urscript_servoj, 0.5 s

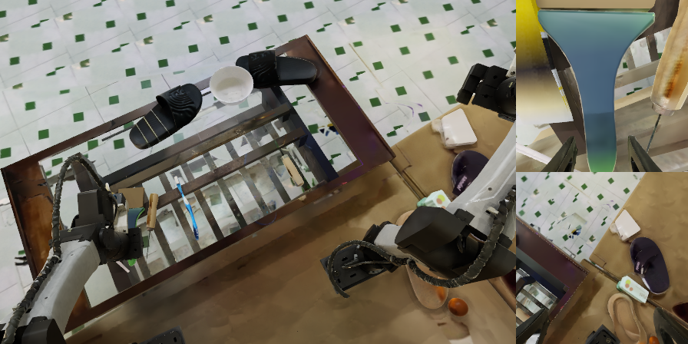R joints -60 78 98 -83 -6 -11, 156 -518 317, 32 -33 -89, -74 -67 -1, 93. L joints -12 89 42 -36 1 3, 251 224 19, 12 -4 -99, -26 -96 0, 46. Camera 11 -1 860, 32 -14 -94, -40 -92 0
servoj([-1.0493, 1.3657, 1.7184, -1.4561, -0.1098, -0.1889]) # right
rq_move(0) # right
servoj([-0.2087, 1.5543, 0.7342, -0.6234, 0.0110, 0.0548]) # left
rq_move(129) # left

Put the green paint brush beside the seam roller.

servoj([-0.2119, 1.5673, 0.7321, -0.6074, 0.0020, 0.0537]) # left
rq_move(140) # left
